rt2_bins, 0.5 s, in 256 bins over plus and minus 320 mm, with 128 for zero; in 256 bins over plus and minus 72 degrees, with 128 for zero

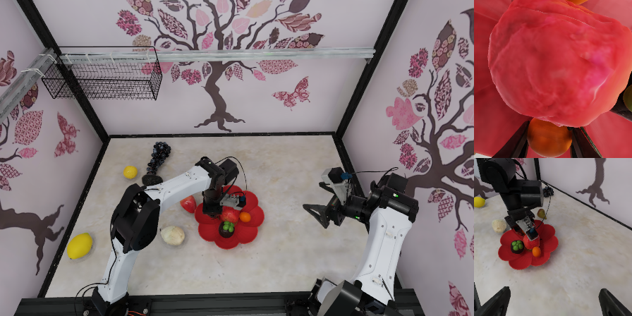R 236 -286 274, 58 68 -44, 75 -66 -2, 92. L 313 21 53, 2 4 -100, -100 3 -2, 38. Camera -126 -54 888, 64 -1 -77, -2 -100 0

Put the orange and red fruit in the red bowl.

0 128 128 128 128 128 128 3 128 128 128 128 128 128 163
